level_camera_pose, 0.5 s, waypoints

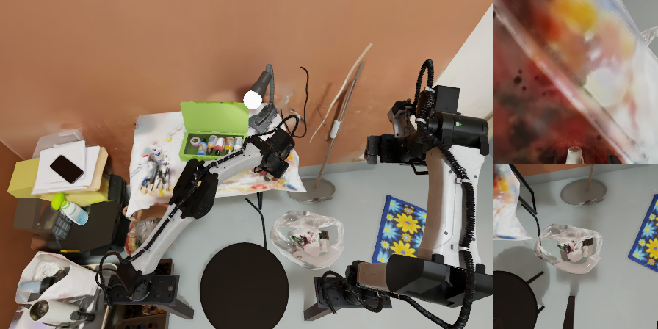R 351 543 405, 2 88 47, 100 1 -5, 94. L 105 840 562, 28 90 32, 76 0 -66, 31. Camera 855, -1 82 57, 100 2 0
R588636351502588547600501495094 L526710391528590532576500434031

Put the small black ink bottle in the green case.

L526712391528591532577500436008
